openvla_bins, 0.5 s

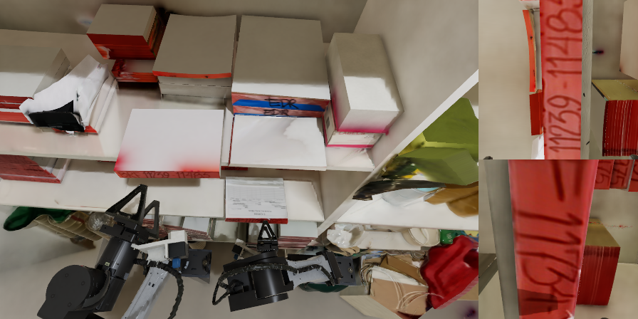R 88 231 861, -3 -84 54, -4 -54 -84, 58. L -181 78 501, 28 -83 47, -1 49 87, 82. Camera 887, 1 -48 -87

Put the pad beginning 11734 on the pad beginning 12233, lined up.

128 120 132 129 127 129 159 128 128 128 128 128 128 225
